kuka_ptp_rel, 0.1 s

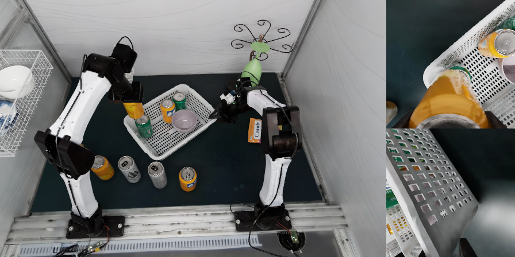R joints 4 117 86 -46 -46 20, 414 -153 90, 10 73 -68, -15 -66 -73, 21. L joints -23 112 125 -85 -7 -18, 395 168 250, 33 -1 -94, -5 -100 0, 66. Camera -151 -40 892, 54 -2 -84, -4 -100 0

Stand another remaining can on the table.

R: GRIP(0.0)
L: PTP_REL {A1 1.35, A2 -2.08, A3 -2.59, A4 0.21, A5 -0.01, A6 -0.08}
L: GRIP(50.4)
